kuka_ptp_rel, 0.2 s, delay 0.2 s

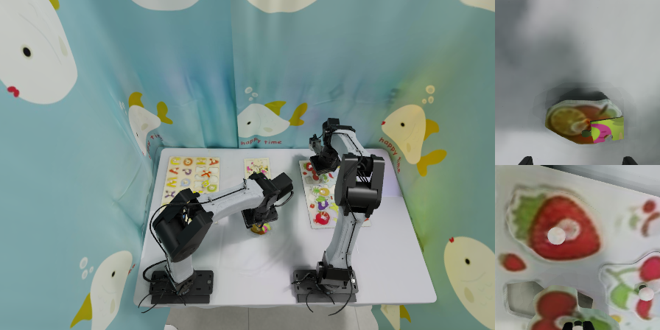R joints -6 119 89 -60 0 -22, 391 -268 44, 0 1 -100, 27 -96 -1, 8. L joints -53 102 71 -60 1 -70, 186 -19 68, -2 1 -100, 29 -96 -2, 59. Camera -115 18 930, 52 0 -85, -1 -100 0

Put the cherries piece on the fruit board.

R: PTP_REL {A1 0.08, A2 0.08, A3 -0.19, A4 0.26, A5 0.15, A6 0.13}
R: GRIP(2.0)
L: PTP_REL {A1 -0.69, A2 0.94, A3 1.14, A4 -0.17, A5 0.02, A6 -2.40}
L: GRIP(59.4)
